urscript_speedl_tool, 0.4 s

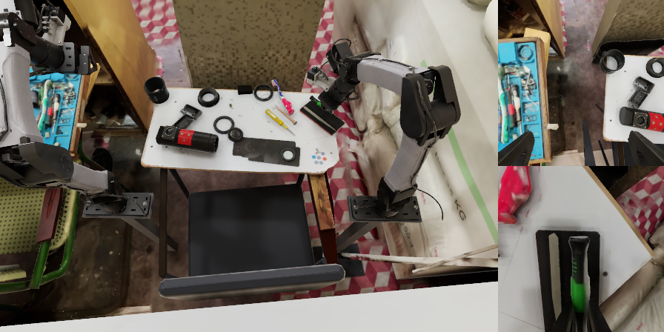R 241 859 628, -17 97 18, 72 0 70, 15. L -464 599 574, 2 87 50, 100 -1 -2, 92. Camera 908, -2 90 43, 100 2 0

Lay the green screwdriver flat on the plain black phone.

speedl(in_tool([-0.003, 0.000, 0.013, 0.00, 0.00, 0.00]), a=5) # right
rq_move(224) # right
speedl(in_tool([0.000, 0.000, 0.000, 0.00, 0.00, 0.00]), a=5) # left
rq_move(0) # left
